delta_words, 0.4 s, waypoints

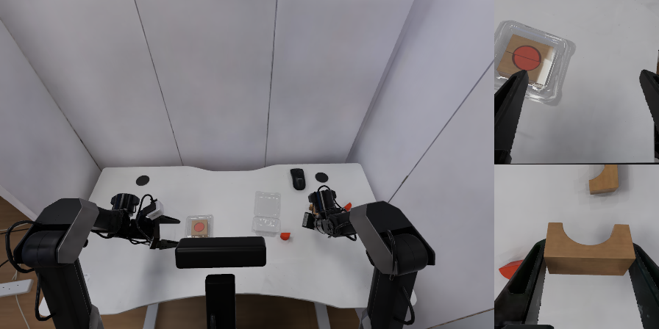R 234 805 427, 1 87 49, 97 11 -23, 59. L -227 758 369, 85 50 16, 31 -23 -92, 88. Camera 891, 0 75 66, 100 0 0

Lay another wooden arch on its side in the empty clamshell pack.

R left 107 down 1 away 17 tipaway 27 ccw 4 tipright 9 close 7 L right 0 tipaway 0 open 1
